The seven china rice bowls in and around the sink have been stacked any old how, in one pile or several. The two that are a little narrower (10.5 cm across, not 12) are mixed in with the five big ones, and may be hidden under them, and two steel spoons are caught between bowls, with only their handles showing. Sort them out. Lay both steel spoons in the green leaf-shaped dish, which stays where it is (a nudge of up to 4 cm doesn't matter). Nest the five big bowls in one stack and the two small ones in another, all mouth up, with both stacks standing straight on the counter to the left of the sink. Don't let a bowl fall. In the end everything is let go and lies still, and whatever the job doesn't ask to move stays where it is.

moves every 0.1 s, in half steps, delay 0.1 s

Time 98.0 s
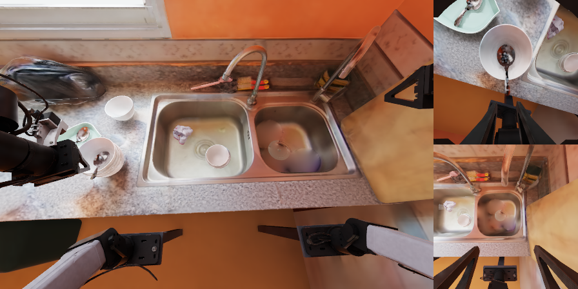C565 R597562308496587548600502504092 L414599277496599512594500534033

L504580501501484499500
L499574510503484500500
L493560518507486501500
L490538521508490503500
L492526517507492501500
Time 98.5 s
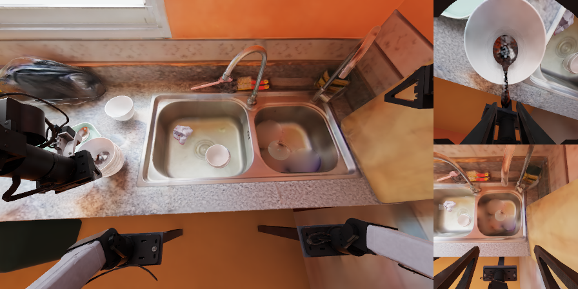C565 R597562308496587548600502504092 L415610276496599510592499538033

L493518513504492501500
L496518507503492500500
L497518503500492500500
L499518501500494500500
L499516501500494500466
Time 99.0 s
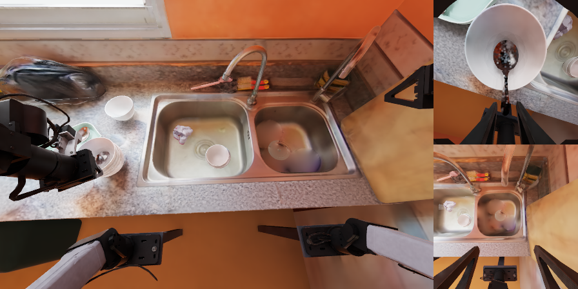C565 R597562308496587548600502504092 L415611277495599512592499540033

L499510501500496500466
L499506501500498500486
L499504501499500499486
L500504500499500499486
L501482496
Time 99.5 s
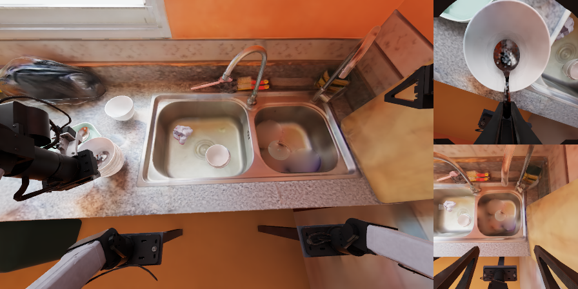C565 R597562308496587548600502504092 L415612277495599513591499541014

L504458490
L499430493499492501490
L492402500501484504490
L477414514500470508490
L469440520497460508490
L463468526493452510490
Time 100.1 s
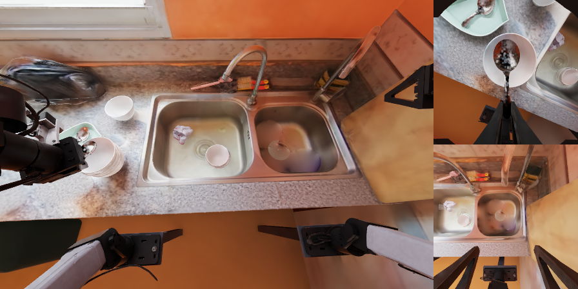C565 R597562308496587548600502504092 L411599281490598516586501551014

L458472531494448511490
L453468538500448514490
L449468543503446517490
L449472543503446517490
L449474545503446517490
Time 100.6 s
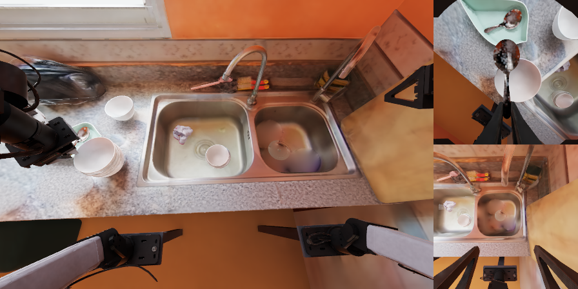C565 R597562308496587548600502504092 L404598288481598509568507573014

L448476547504446518490
L446478545503446520490
L446482545503446520490
L448488544503444520490
L449496540503444520490
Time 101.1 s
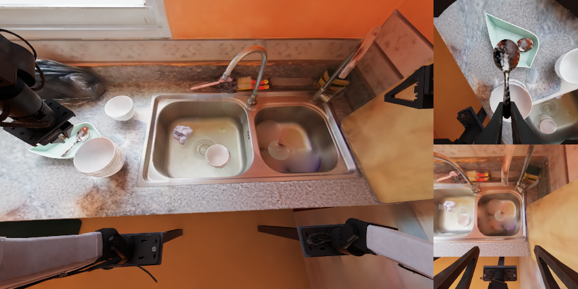C565 R597562308496587548600502504092 L394597300469595502537510592014

L452500537503446520490
L453506533502446521490
L455512531502446521490
L459520527500446520490
L461524526500446520490
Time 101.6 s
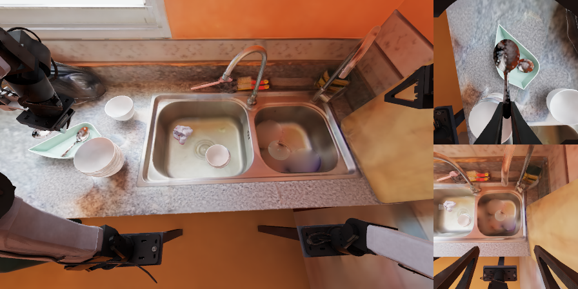C565 R597562308496587548600502504092 L386603308461592493505510599014

L463528523499446521490
L463530520497446520490
L475516506496460516490
L477512500494464514490
L480508494493468513490
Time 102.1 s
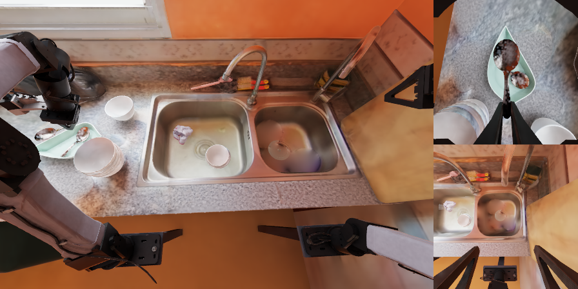C565 R597562308496587548600502504092 L381612315457589484475506597014

L479508499493468513490
L483508492490474510490
L486506486489480509490
L487502482487484507490
L489502483487488507490
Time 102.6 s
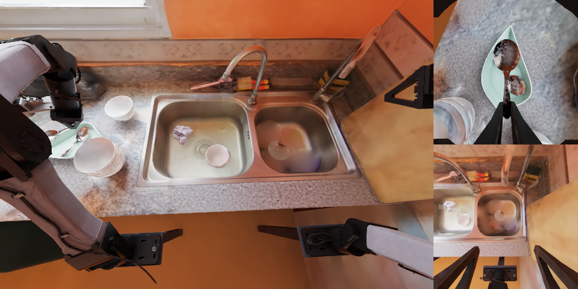C565 R597562308496587548600502504092 L379616318456588480461502592014

L489504483486490506490
L490506482487490504490
L489504483487490504490
L490500482487492504490
L491494483487496504490
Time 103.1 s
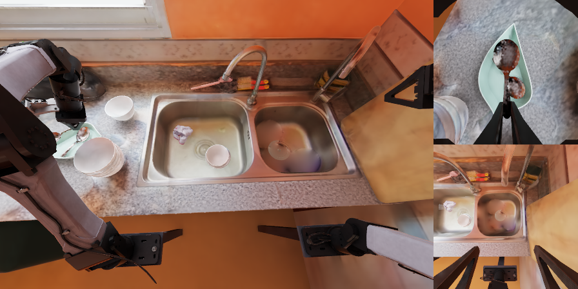C565 R597562308496587548600502504092 L379619319456587477455501589014

L493490482486498503490
L493488482486500503490
L494490480486500503490
L494490477484500501490
L496492479486500500490
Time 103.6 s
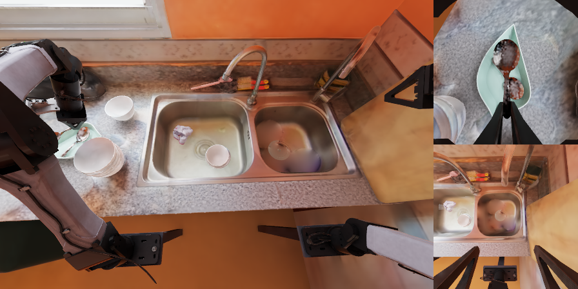C565 R597562308496587548600502504092 L378619319455586476455501589014

L499494482489500500490
L500496483492500500490
L501498487
L500500494
hold
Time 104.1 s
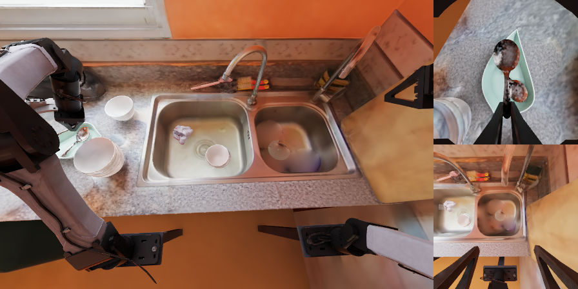C565 R597562308496587548600502504092 L378618317455585472455505589014

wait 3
L500518500
L499534501501498499490
L499558501
L497578506501496499490
L497580508504494499490
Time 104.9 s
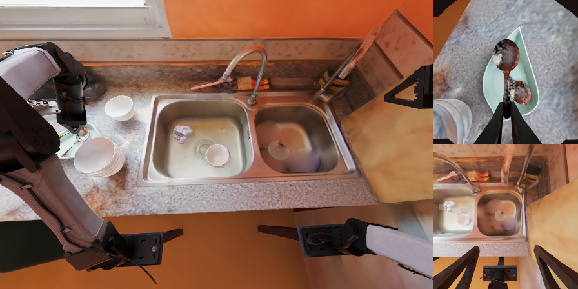C565 R597562308496587548600502504092 L378623316456584469455508589014

L496570513506496500490
L496544513508496500490
L497526511510496501490
L497516508508498500490
L499514504506498500490
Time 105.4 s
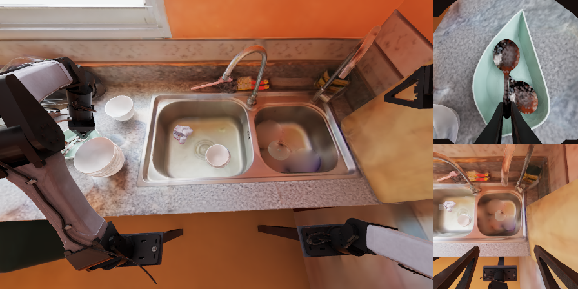C565 R597562308496587548600502504092 L378630316456584469454508588014

L499512504506498500514
L499510504506498500512
L499508504506498500511
L499504504
L501502504
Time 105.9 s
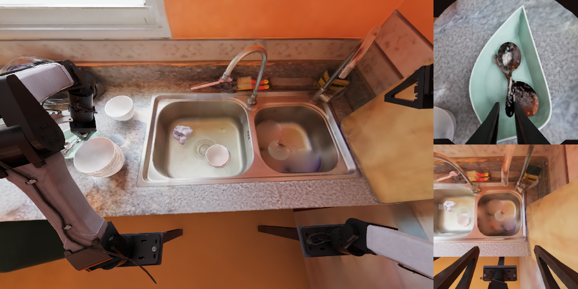C565 R597562308496587548600502504092 L377632317455584470453506588025

hold
L504472501
L503448500
L510406490503506494508
L517368480503514492508
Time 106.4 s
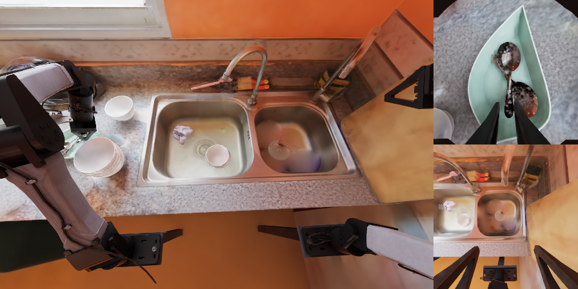C565 R597562308496587548600502504092 L377630317455584470453506588029

L538348462506528486505
L554342449507542482500
L576380446504546479500
L593426454498548476500
L595462470496546476500
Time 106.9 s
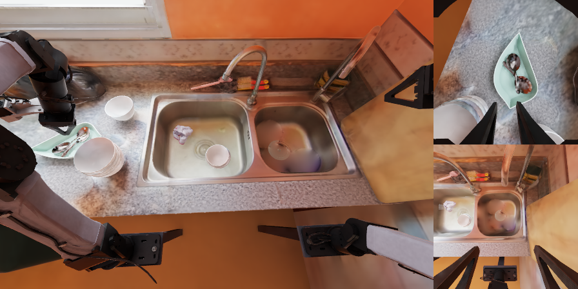C565 R597562308496587548600502504092 L384606309457589484467501594033

L603482481497546477500
L605482485501544479500
L606476487506542480500
L578474498508532486500
L576478502508530486500
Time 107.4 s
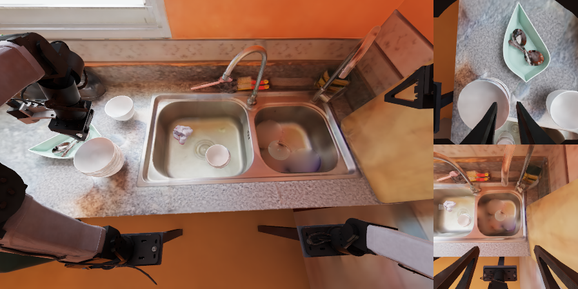C565 R597562308496587548600502504092 L402605305465593491490506599033

L581486501508532486500
L599488497508536483500
L583484501510532487500
L582480502511530486500
L585484502513530484500
